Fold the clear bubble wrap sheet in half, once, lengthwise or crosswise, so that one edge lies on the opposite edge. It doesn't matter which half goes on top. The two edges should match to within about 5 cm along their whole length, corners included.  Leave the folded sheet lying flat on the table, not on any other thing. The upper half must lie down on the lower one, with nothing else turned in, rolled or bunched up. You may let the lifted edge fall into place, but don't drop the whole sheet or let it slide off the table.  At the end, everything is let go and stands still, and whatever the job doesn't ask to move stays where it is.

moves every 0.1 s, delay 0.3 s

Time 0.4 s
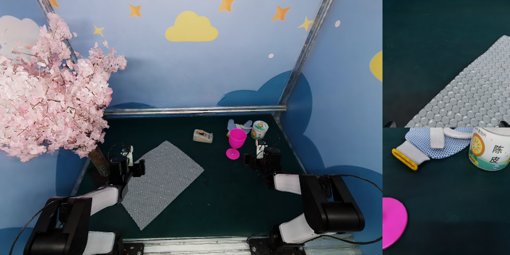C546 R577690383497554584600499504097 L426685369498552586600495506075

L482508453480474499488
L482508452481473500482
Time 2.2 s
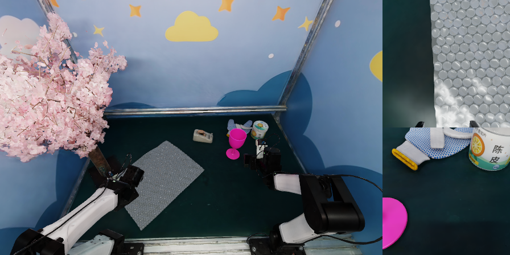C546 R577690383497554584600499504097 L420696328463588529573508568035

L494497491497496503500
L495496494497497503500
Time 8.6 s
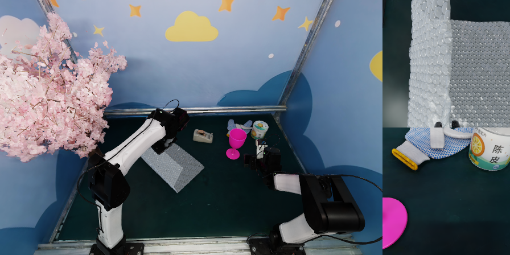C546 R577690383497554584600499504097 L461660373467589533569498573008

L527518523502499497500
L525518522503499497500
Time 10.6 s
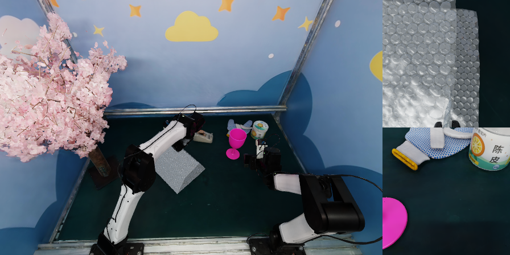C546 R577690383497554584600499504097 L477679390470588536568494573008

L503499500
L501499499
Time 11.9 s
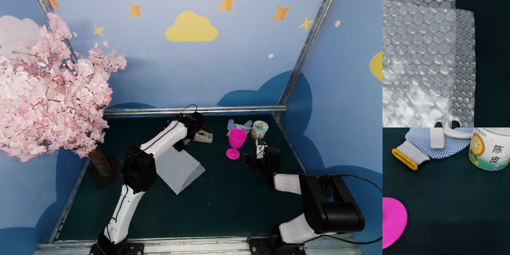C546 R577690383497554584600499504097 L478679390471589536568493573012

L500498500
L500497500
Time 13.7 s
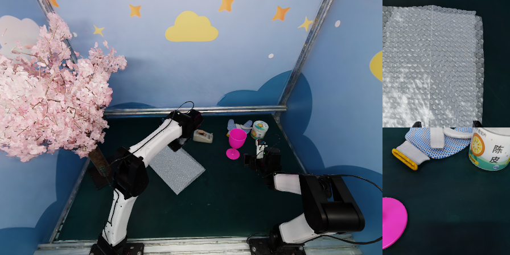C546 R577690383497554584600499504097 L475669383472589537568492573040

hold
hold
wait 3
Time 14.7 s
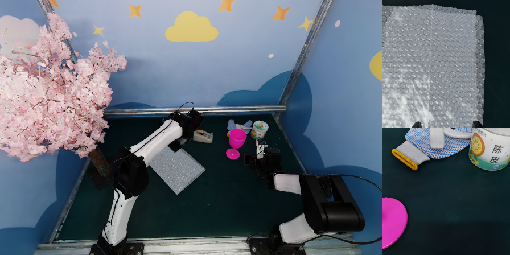C546 R577690383497554584600499504097 L475672383471589536568493573040

L503522509506501495500
L500531506505500496500
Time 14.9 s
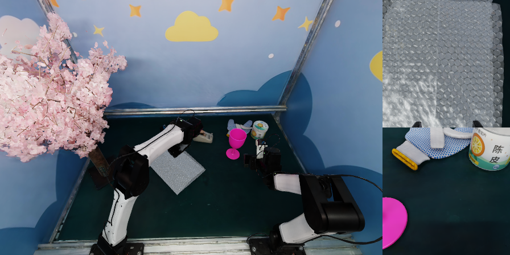C546 R577690383497554584600499504097 L474682381468589532568498573040

L500519506504500496500
L501517508505500496500
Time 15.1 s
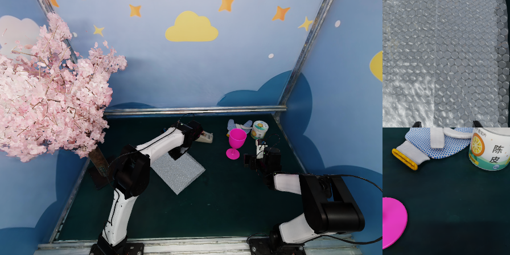C546 R577690383497554584600499504097 L474688382469589533568497573040

L500520509505500496500
L498523505503500498500
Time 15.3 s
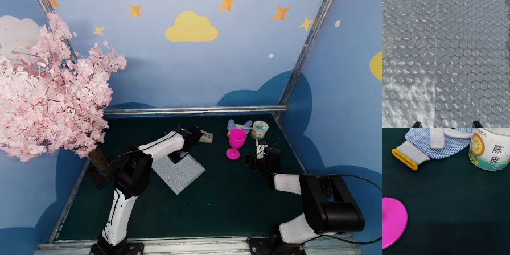C546 R577690383497554584600499504097 L473693381469589533568497573040

L497521504
L498514506
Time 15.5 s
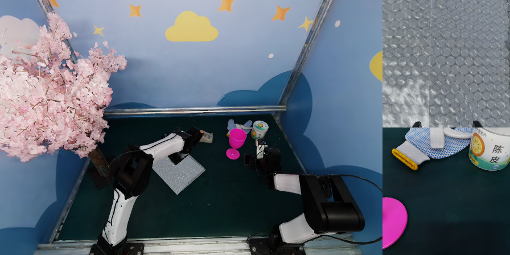C546 R577690383497554584600499504097 L474695382470589535568494573040

L497512504
L495508502
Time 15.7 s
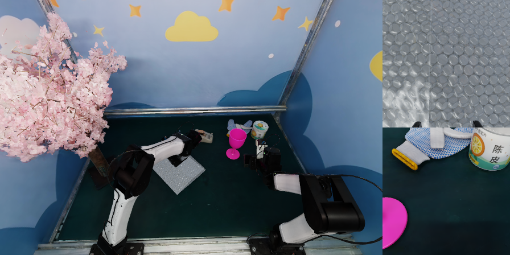C546 R577690383497554584600499504097 L474699382471589536568493573040

L494505501
L494481500
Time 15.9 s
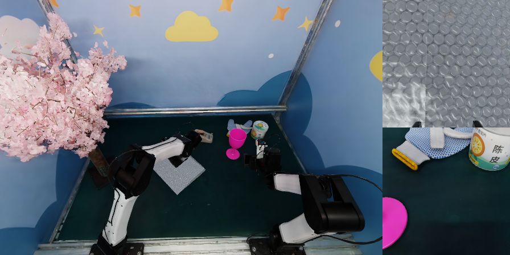C546 R577690383497554584600499504097 L475700383472589537568492573040

L494458500
L494435501
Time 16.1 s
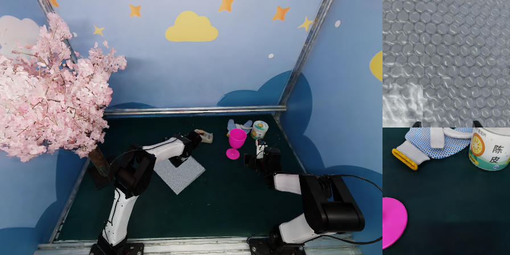C546 R577690383497554584600499504097 L475701383472588537568491572040

L494421500
L490440495
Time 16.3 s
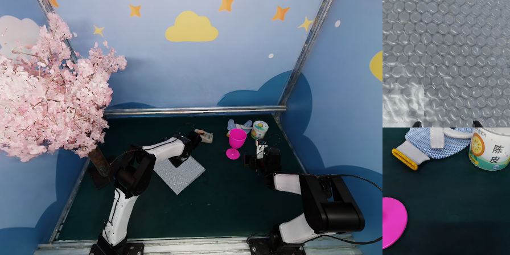C546 R577690383497554584600499504097 L475700383472589537568492573040

L487463491
L485483489497500502500
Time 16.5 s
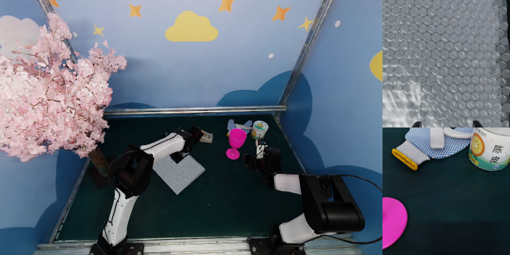C546 R577690383497554584600499504097 L476691385472588538568491572040

L488490492497500501500
L491490496
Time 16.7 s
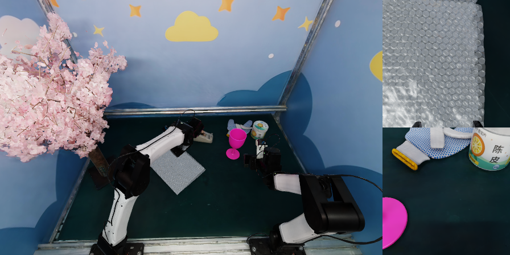C546 R577690383497554584600499504097 L476681385473588539568490572040

L493489498
L495489499
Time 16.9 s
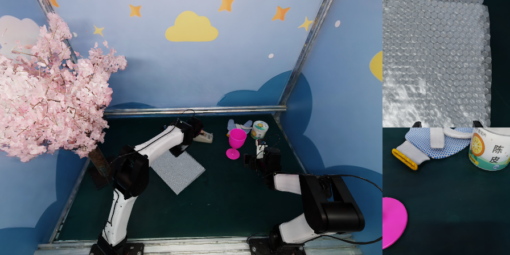C546 R577690383497554584600499504097 L475681384471588537568492572040

L498490499
L500494499
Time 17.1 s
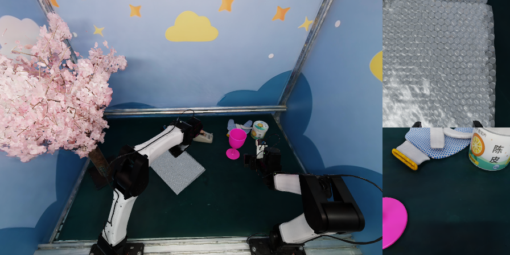C546 R577690383497554584600499504097 L474681384470589536568494573040

hold
L501503499
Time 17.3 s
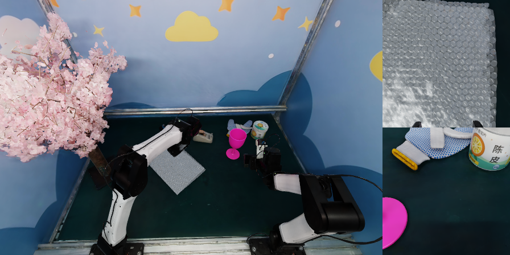C546 R577690383497554584600499504097 L473679384471588536568493573040

L501504499
L501504499
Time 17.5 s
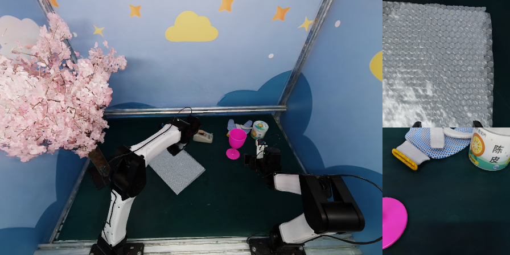C546 R577690383497554584600499504097 L473678384471588537568492573040

L501503500
L501503500
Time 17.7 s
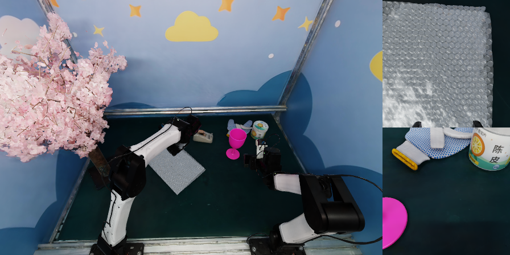C546 R577690383497554584600499504097 L473678384472588537568492573040

L501502500
L500502501
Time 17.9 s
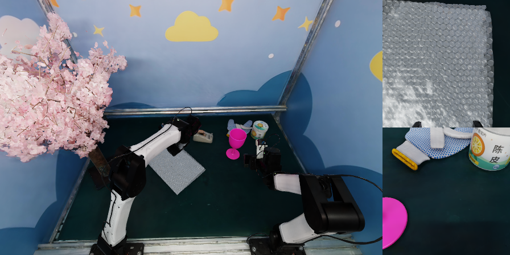C546 R577690383497554584600499504097 L473678383472589536568492572040

L500502501
hold
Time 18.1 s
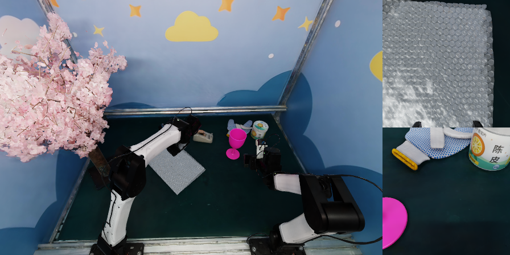C546 R577690383497554584600499504097 L473678383472589536568492572040

hold
hold
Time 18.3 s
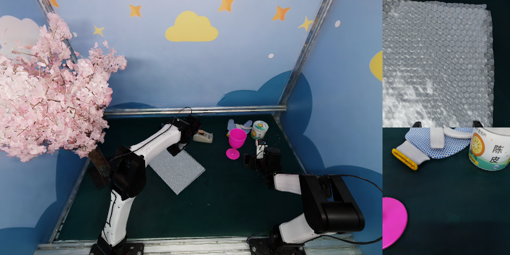C546 R577690383497554584600499504097 L473678383472589536568492572040

hold
hold
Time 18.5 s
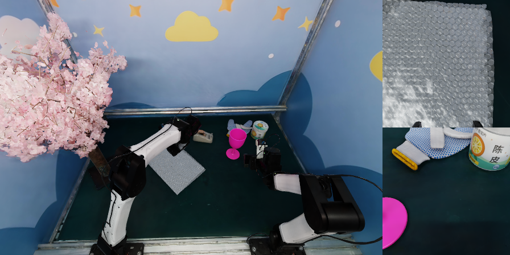C546 R577690383497554584600499504097 L473678383472589536568492572040

hold
hold
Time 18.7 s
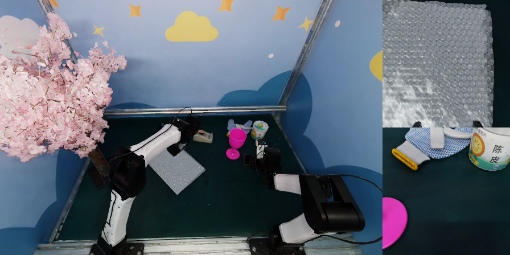C546 R577690383497554584600499504097 L473678383472589536568492572040

hold
hold
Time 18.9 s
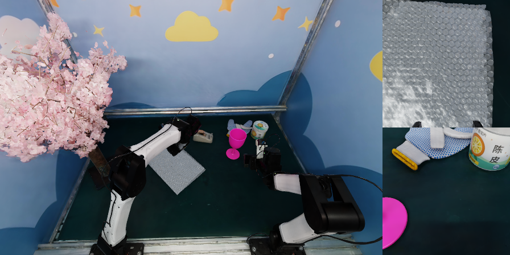C546 R577690383497554584600499504097 L473678384472589537568492573040

hold
hold
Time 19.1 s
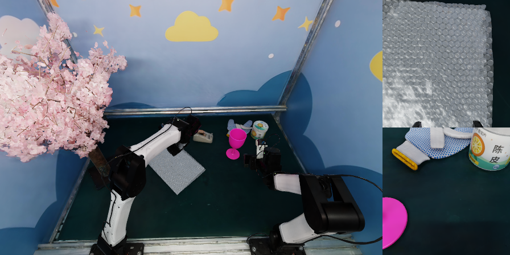C546 R577690383497554584600499504097 L473678384472589537568492573040

done
